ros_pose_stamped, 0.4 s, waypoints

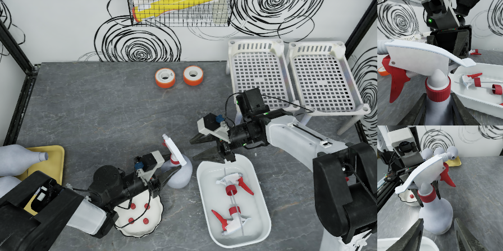R 338 -27 140, -17 92 -35, 98 14 -11, 48. L 307 34 125, 52 -85 -8, -85 -52 -7, 34. Camera 6 1 845, 50 -1 -87, -2 -100 0
right_pose: {position: {x: 0.3379, y: -0.0273, z: 0.1400}, orientation: {x: -0.562, y: -0.600, z: -0.340, w: 0.457}}
right_gripper: {position: 0.0475}
left_pose: {position: {x: 0.3067, y: 0.0335, z: 0.1247}, orientation: {x: 0.628, y: -0.380, z: 0.604, w: 0.310}}
left_gripper: {position: 0.0341}

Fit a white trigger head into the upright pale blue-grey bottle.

right_pose: {position: {x: 0.3391, y: -0.0301, z: 0.1671}, orientation: {x: -0.501, y: -0.627, z: -0.364, w: 0.472}}
right_gripper: {position: 0.0497}
left_pose: {position: {x: 0.3166, y: 0.0551, z: 0.1233}, orientation: {x: 0.721, y: -0.155, z: 0.667, w: 0.107}}
left_gripper: {position: 0.0280}
